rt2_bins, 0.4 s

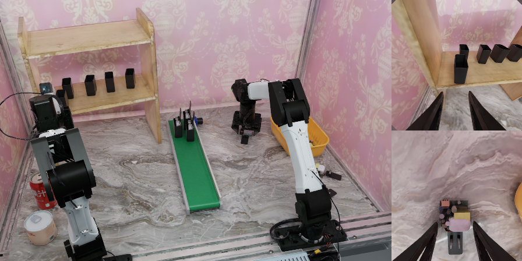R 513 -277 17, 29 -14 -95, -41 -91 1, 64. L 424 393 246, 97 5 -24, 6 -100 3, 46. Camera -587 152 852, 80 -16 -58, -20 -98 0

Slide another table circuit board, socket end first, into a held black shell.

0 128 128 128 128 128 128 84 127 130 128 128 128 129 130
